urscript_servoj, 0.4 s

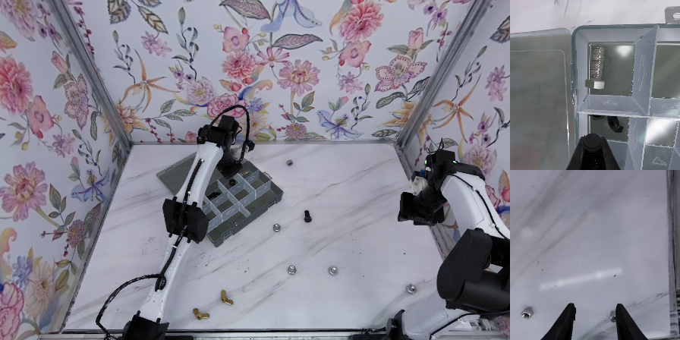R joints -18 93 78 -67 -2 -3, 303 -396 138, 13 0 -99, -26 -97 -3, 40. L joints -18 165 178 -88 1 32, 534 131 78, 26 -8 -96, -75 -65 -14, 15. Camera -124 40 870, 64 0 -76, -1 -100 -1
servoj([-0.3112, 1.6281, 1.3627, -1.1726, -0.0302, -0.0558]) # right
rq_move(146) # right
servoj([-0.3115, 2.8779, 3.1129, -1.5419, 0.0157, 0.5577]) # left
rq_move(214) # left

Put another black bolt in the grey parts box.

rq_move(147) # right
servoj([-0.3175, 2.8945, 3.1300, -1.5299, 0.0144, 0.5517]) # left
rq_move(255) # left
